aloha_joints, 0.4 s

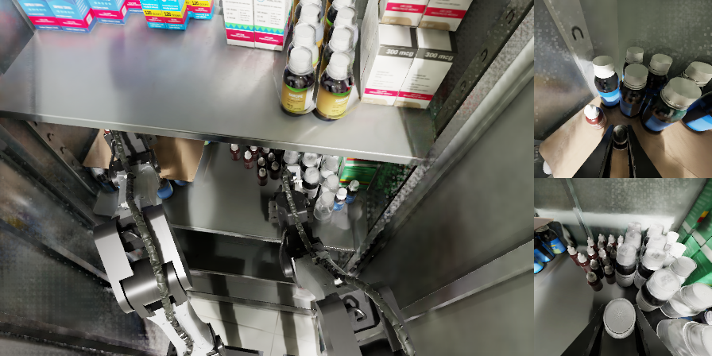R joints 25 90 34 28 14 8, 398 9 98, 88 14 -45, 15 -99 -1, 36. L joints 31 109 77 6 -6 -3, 478 422 176, 72 53 -44, 59 -80 0, 18. Camera -3 9 843, 50 7 -87, 14 -99 0
[0.533, 1.908, 1.343, 0.105, -0.100, -0.053, 0.19, 0.429, 1.566, 0.601, 0.484, 0.236, 0.134, 0.38]

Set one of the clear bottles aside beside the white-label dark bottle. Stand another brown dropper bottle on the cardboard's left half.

[0.535, 1.910, 1.339, 0.112, -0.105, -0.059, 0.49, 0.427, 1.570, 0.577, 0.495, 0.234, 0.132, 0.67]
